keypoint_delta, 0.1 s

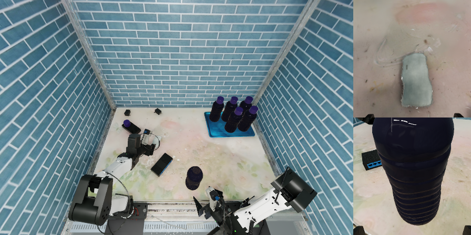R 144 787 173, -49 31 81, 86 5 50, 93. L -155 792 457, 30 63 72, 93 -1 -38, 72. Camera 882, 1 76 65, 100 -2 0

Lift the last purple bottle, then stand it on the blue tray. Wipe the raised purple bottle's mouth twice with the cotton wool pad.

R505501502497503500505491506 L500500500496500502504500498
